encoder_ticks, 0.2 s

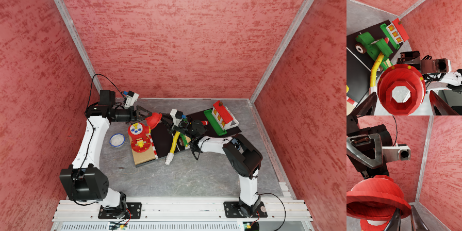R joints 41 116 66 71 -26 1, 367 111 283, 35 88 32, 90 -41 15, 13. L joints 3 87 89 -58 62 -6, 342 173 313, 30 -87 -39, -36 -48 80, 72. Camera -119 58 886, 63 -1 -78, -1 -100 1
2514,3363,2797,2856,1755,2056,13,2086,3038,3056,1385,2754,1977,72

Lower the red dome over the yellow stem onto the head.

2514,3363,2797,2856,1755,2056,0,2082,3036,3055,1397,2738,1976,72
